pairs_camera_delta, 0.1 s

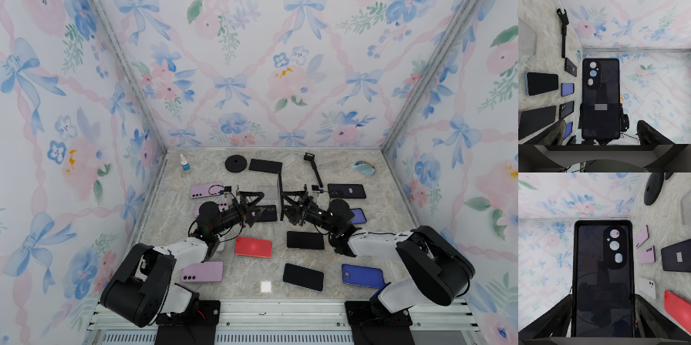R 85 99 791, -87 -37 32, 1 65 76, 76. L 5 103 783, 87 -38 31, 0 -63 -77, 91. Camera 885, 0 -63 -78

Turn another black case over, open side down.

R: position x=+2 y=-5 z=-4 rotation rx=+1.4 ry=-0.3 rz=+0.5 grip=-41 | L: position x=+1 y=+1 z=-1 rotation rx=+0.2 ry=+0.1 rz=-0.1 grip=+1
